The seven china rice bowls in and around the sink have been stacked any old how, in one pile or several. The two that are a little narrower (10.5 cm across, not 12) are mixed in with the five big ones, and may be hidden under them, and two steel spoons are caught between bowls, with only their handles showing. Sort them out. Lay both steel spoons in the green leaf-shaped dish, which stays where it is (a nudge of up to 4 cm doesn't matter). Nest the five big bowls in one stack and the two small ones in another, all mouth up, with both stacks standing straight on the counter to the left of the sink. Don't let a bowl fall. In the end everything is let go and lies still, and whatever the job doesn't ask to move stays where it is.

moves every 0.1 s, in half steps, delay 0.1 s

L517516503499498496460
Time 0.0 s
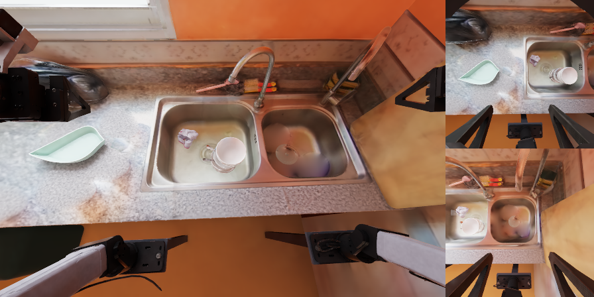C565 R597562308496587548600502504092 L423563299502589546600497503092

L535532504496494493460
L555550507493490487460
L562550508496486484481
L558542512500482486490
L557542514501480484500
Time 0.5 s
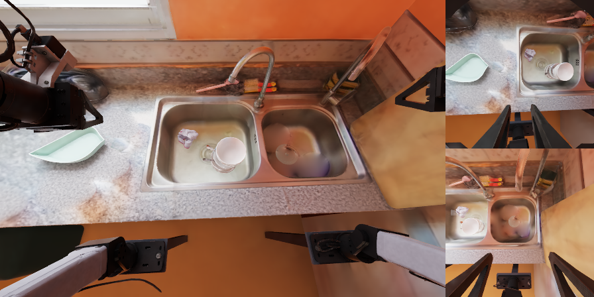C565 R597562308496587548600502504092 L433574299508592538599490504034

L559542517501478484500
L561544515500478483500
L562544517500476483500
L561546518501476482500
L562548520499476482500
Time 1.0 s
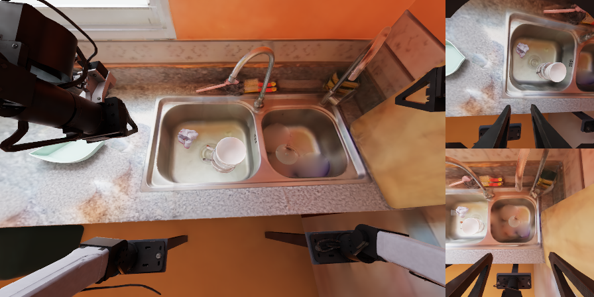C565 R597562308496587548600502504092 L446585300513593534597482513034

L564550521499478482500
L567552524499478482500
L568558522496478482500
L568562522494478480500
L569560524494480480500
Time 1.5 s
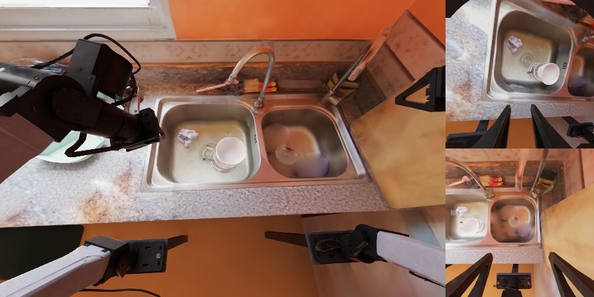C565 R597562308496587548600502504092 L458597302518593531594474522034

L571560522494480477500
L574558522494480477500
L578558521493482476500
L579558519493482476500
L581560518491482475500
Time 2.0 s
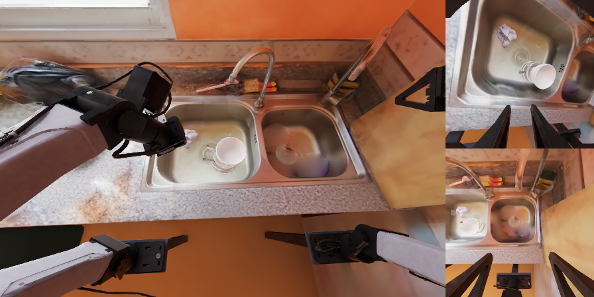C565 R597562308496587548600502504092 L471610305524593528589467532034

L581560515491482475500
L582558517491484475500
L578556515493484476500
L571550514493486476500
L561542510493488479500
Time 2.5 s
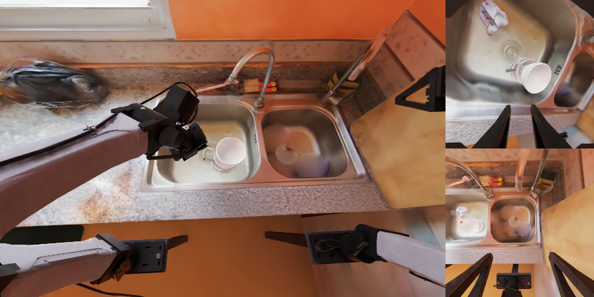C565 R597562308496587548600502504092 L483622307531591526582460541034

L552534510493490482500
L545528505496492484500
L535528501496494487500
L527526498496496490500
L520526497494496492500
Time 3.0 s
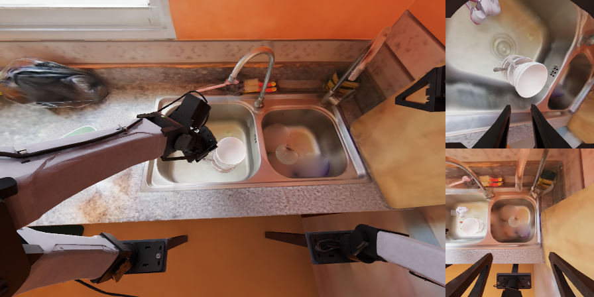C565 R597562308496587548600502504092 L490627308536589527577455546034

L517526497494498494500
L516528493494500494500
L517528491494500494500
L514526491494500494500
L514518491494500494500
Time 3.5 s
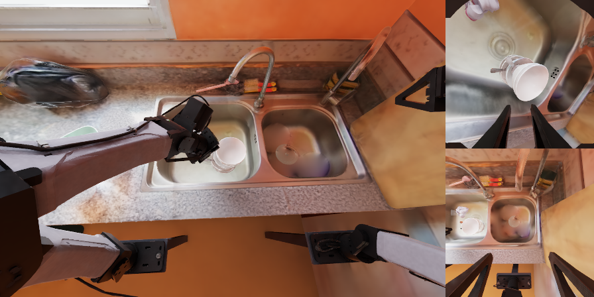C565 R597562308496587548600502504092 L491630309537589527576455547034

L511514491496500496500
L510512490496500496500
L508512489494502497500
L507512490494502497500
L506510491494502497500
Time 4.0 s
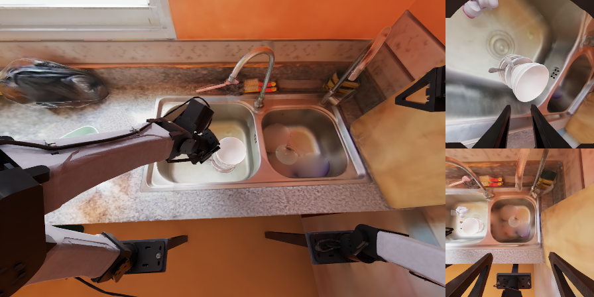C565 R597562308496587548600502504092 L492631309538589527575454547034

L504508493
L503504494
hold
hold
hold
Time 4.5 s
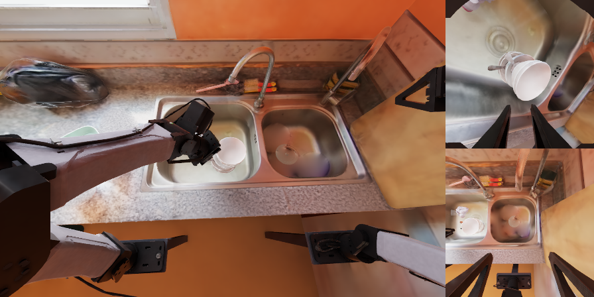C565 R597562308496587548600502504092 L492632308539589525575454548034

hold
L504518501501500504500
L508534500503500506500
L514556500503498508500
L516566504506498508500
L514556517509496508500
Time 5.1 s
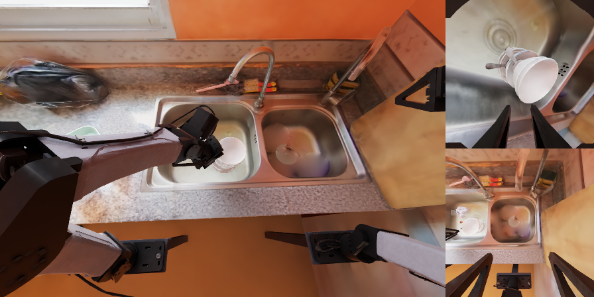C565 R597562308496587548600502504092 L495640306538590521577457547034

L510542527511494506500
L506516528511494503500
L502502527511494503500
L499494521508496503500
L494496517507496504500
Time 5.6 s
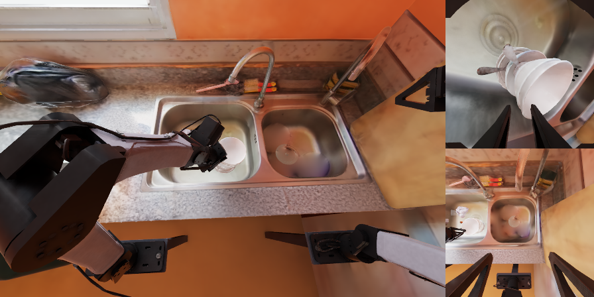C565 R597562308496587548600502504092 L497646307537590523577456547034

L494496514507496504500
L494496514507496504500
L496496513504498504500
L497498508
L499498507501500501465
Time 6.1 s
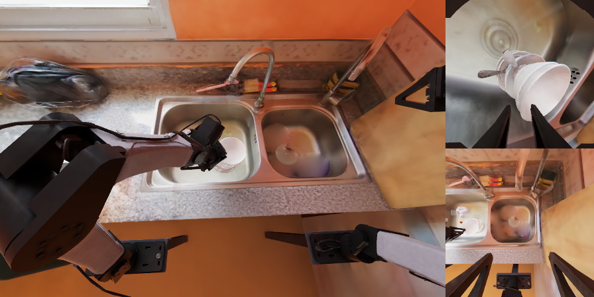C565 R597562308496587548600502504092 L497646308535590526577456547034

L500496506501500501465
L501496504500500500486
hold
hold
hold
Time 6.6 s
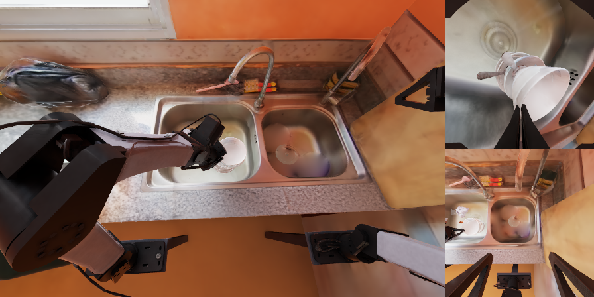C565 R597562308496587548600502504092 L497646309535590526576456547004

L500474500
L501452499
L500414497
L500378497
L470354493508502494497
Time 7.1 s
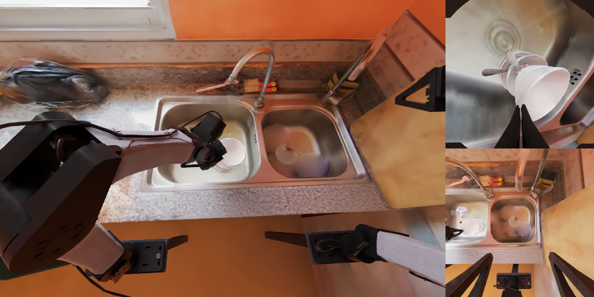C565 R597562308496587548600502504092 L496641307531592522578462550004

L443350492510502493497
L422380482507502493497
L414410479503502494497
L421432472500506494497
L450454468499510493497
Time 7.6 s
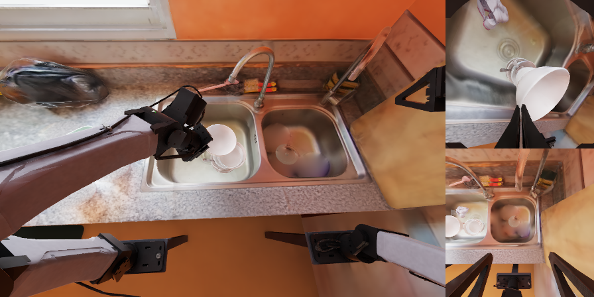C565 R597562308496587548600502504092 L482620307530591528576459550004

L452460463499510493497
L448460462500508492497
L432454464501506490497
L450458471503506489497
L450464471503506489497
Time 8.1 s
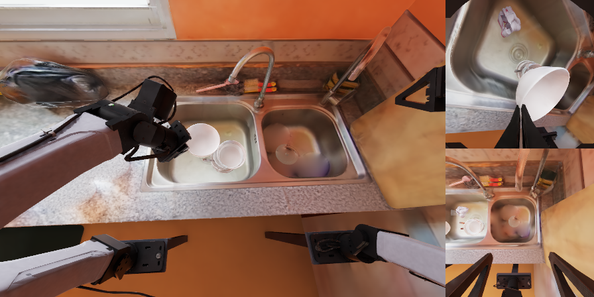C565 R597562308496587548600502504092 L468614304529592528575460553003

L448472465501506487497
L432472461501502487497
L450474468504502487497
L456478468504504487497
L453482468504504487497
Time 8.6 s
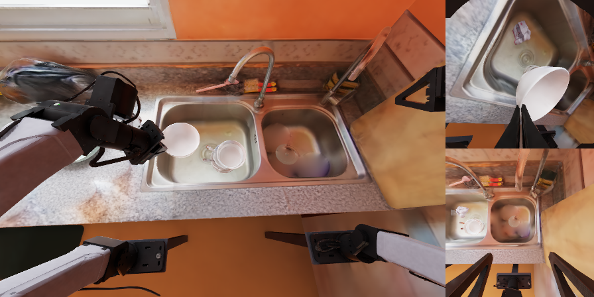C565 R597562308496587548600502504092 L455611301528592528573460556003

L436484465503500486497
L455484469504502487497
L460486469507504487497
L459490468507506484497
L443490466507502484497
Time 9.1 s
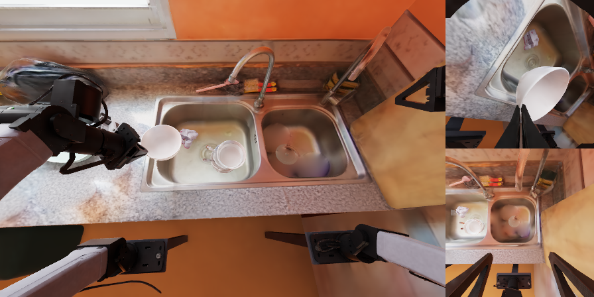C565 R597562308496587548600502504092 L440610297528592528568460561003

L460488472507504487497
L467490473510508487497
L465490473508508486497
L446492472510504484497
L463492480508506486497
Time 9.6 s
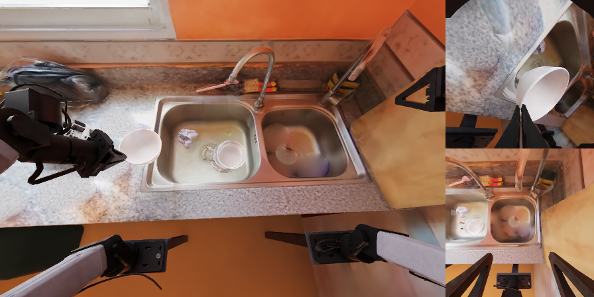C565 R597562308496587548600502504092 L424611292527592530564460566003

L467494485510510487497
L462492490511512489497
L445490488513508487497
L458486495513508490497
L466486494514510489497
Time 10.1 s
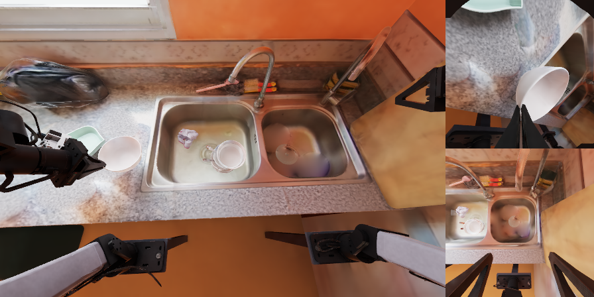C565 R597562308496587548600502504092 L409614287527592529562461568003

L473486496514512489497
L469488494513510487497
L472490494513508490497
L484488499513508490497
L500484503513508490497
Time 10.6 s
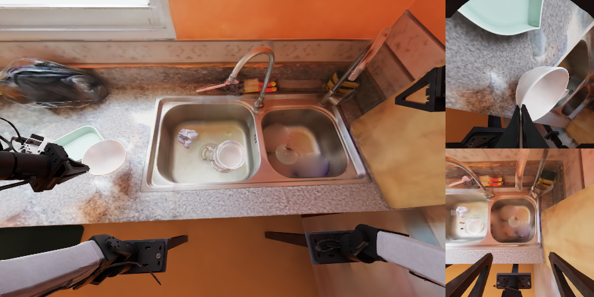C565 R597562308496587548600502504092 L400615285527592528564460566003

L504486504513506487497
L506490503513506487497
L504492501511504486497
L504492504510502487497
L504490507511502489497
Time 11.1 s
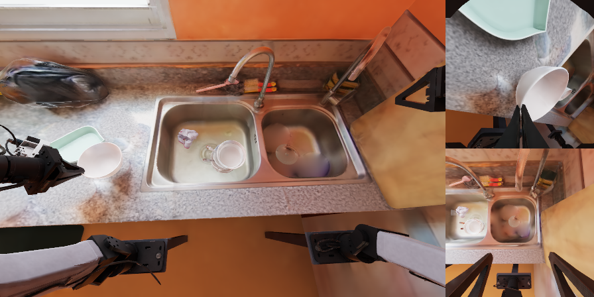C565 R597562308496587548600502504092 L396617284529592528565460565003

L504490507511502489497
L506488506513502490497
L509486508513500490497
L513484510513500490497
L514484511513500490497
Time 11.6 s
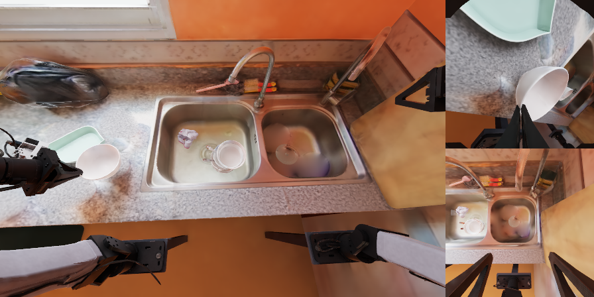C565 R597562308496587548600502504092 L395618283529592527565460565003

L514484511513500490497
L514484511513500490497
L513484510513500490497
L514486508510500490497
L511488506507500493497
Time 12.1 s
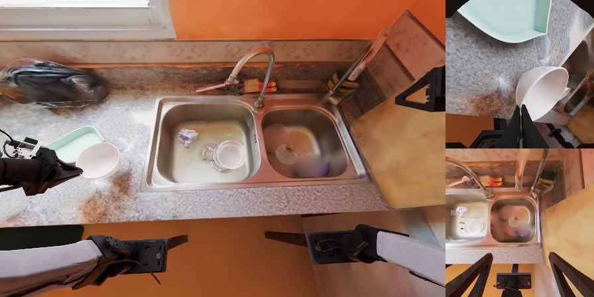C565 R597562308496587548600502504092 L396617284531590531564456563003

L508492503
L506494500
L503496500
hold
hold
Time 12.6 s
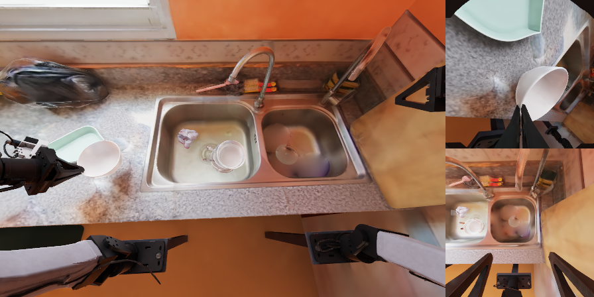C565 R597562308496587548600502504092 L397616285534588532563453562003

hold
L499518501499500499497
L499536501499502493497
L500550500499502493497
L501564499499502493497
L501556499
L501542499
L500530500
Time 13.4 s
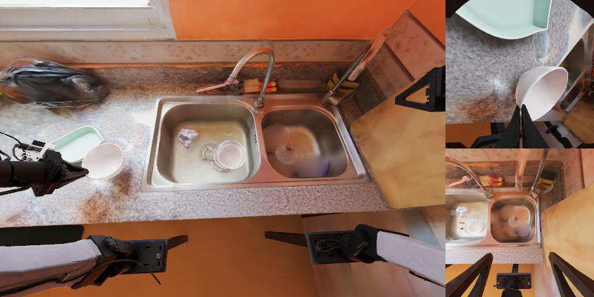C565 R597562308496587548600502504092 L397621285536588532562452562003

L501528499
L503528497
L504528496
L504524496496500496531
L503514497497500497531
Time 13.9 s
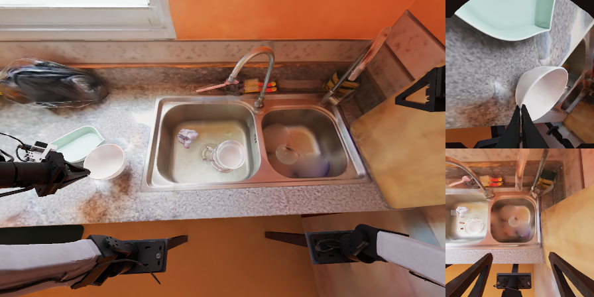C565 R597562308496587548600502504092 L397624285538587532562451562012

L499508499499500501522
L499506496
L500506494
L499504496
L494480492
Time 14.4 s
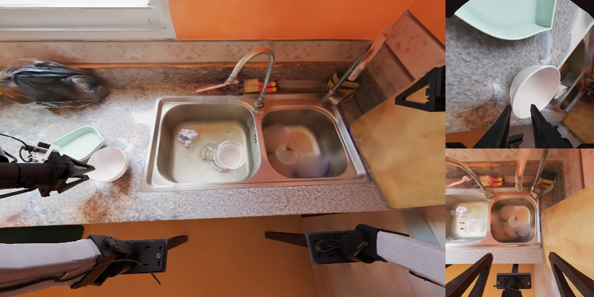C565 R597562308496587548600502504092 L397624285538587533561450561033

L490458487
L514432491
L540408500
L571412505
L586424512
L591442514493496499500
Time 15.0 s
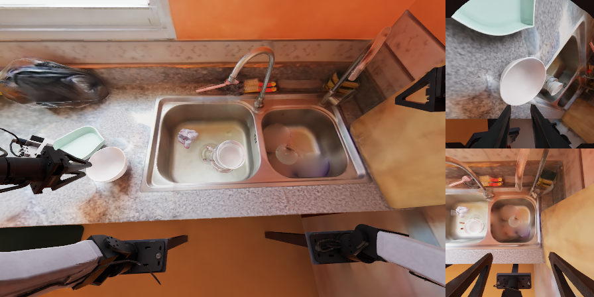C565 R597562308496587548600502504092 L404613287536587533565451558033

L566464504493492496500
L569474501491492494500
L576476502493492496500
L591472511494496497500
L565474508
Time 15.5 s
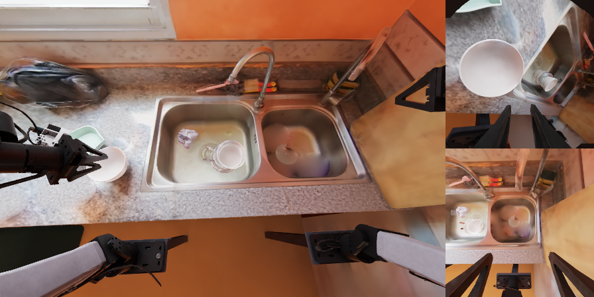C565 R597562308496587548600502504092 L419608290539587530566451557033

L558478512497494503500
L561484515497496503500
L579482519500502506500
L554482517503500506500
L550484518503498508500
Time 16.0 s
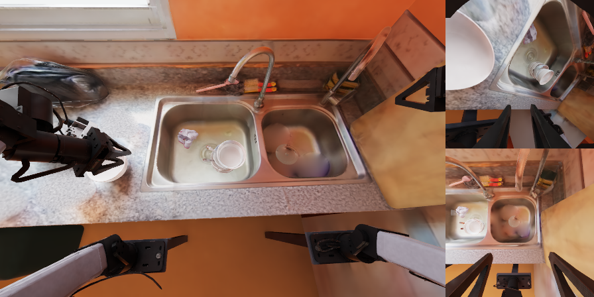C565 R597562308496587548600502504092 L435606292543587525569451553033

L554488522503500508500
L572488527504508510500
L550488524506502508500
L545492528509500508500
L552496532509500508500
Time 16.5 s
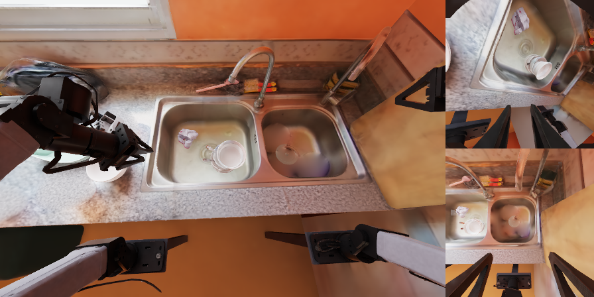C565 R597562308496587548600502504092 L447606294543588521573452549033

L571500536509506508500
L552500532507502507500
L547508538507498507500
L553512541509498508500
L568520545510500507500
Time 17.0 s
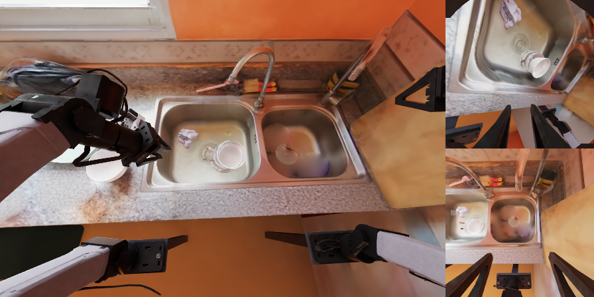C565 R597562308496587548600502504092 L460609297543589517578454543033

L552512538509498506500
L545518542510494504500
L548524542511492506500
L561538544511494506500
L550528535510494504500
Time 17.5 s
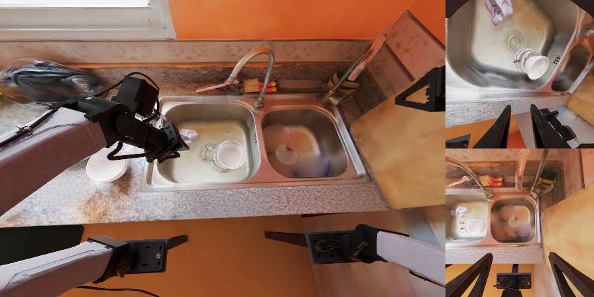C565 R597562308496587548600502504092 L473615301543589515580455539033

L545534537511492503500
L547538541511490503500
L558550541511490503500
L548538534510492501500
L544532535511490500500
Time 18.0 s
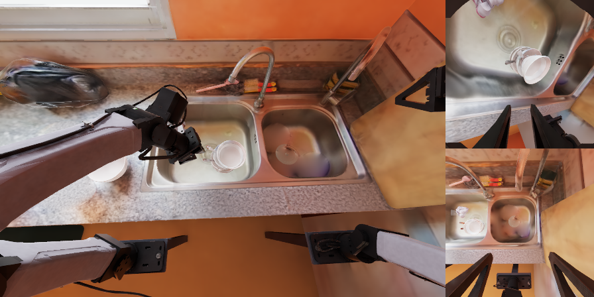C565 R597562308496587548600502504092 L483625303542590513581456538033

L543526539513490501500
L544532538511490503500
L544530532510492501500
L536518535511490500500
L527512535513490499500
